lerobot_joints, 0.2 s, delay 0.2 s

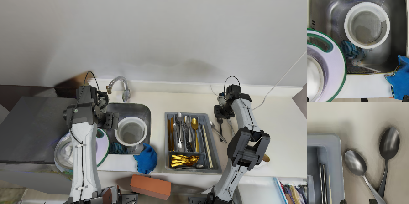R joints -13 118 107 -65 -2 -10, 445 -324 129, 26 -2 -97, -4 -100 1, 24. L joints 13 78 98 -85 6 12, 274 277 293, 43 -1 -90, 0 -100 1, 92. Camera -69 72 877, 63 0 -78, 3 -100 3
{"right_j1.pos": -12.8, "right_j2.pos": 117.6, "right_j3.pos": 106.7, "right_j4.pos": -64.6, "right_j5.pos": -1.8, "right_j6.pos": -10.5, "right_grip.pos": 26, "left_j1.pos": 13.3, "left_j2.pos": 77.8, "left_j3.pos": 97.8, "left_j4.pos": -85.1, "left_j5.pos": 6.3, "left_j6.pos": 12.1, "left_grip.pos": 100}

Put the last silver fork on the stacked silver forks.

{"right_j1.pos": -21.3, "right_j2.pos": 123.8, "right_j3.pos": 115.4, "right_j4.pos": -68.2, "right_j5.pos": -4.5, "right_j6.pos": -19.6, "right_grip.pos": 24, "left_j1.pos": 13.3, "left_j2.pos": 77.8, "left_j3.pos": 97.8, "left_j4.pos": -85.1, "left_j5.pos": 6.3, "left_j6.pos": 12.1, "left_grip.pos": 100}
